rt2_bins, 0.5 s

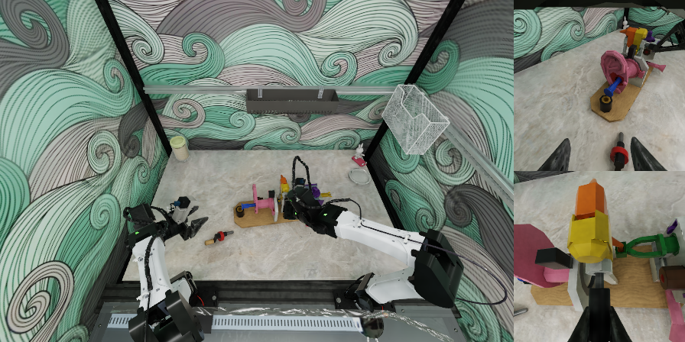R 301 -51 151, 68 28 -68, 15 -96 -25, 17. L 232 273 194, 66 -66 -36, -71 -71 0, 59. Camera -132 66 861, 65 1 -76, 1 -100 0

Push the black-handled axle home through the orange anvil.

0 134 129 128 128 128 127 255 128 128 128 128 128 128 96
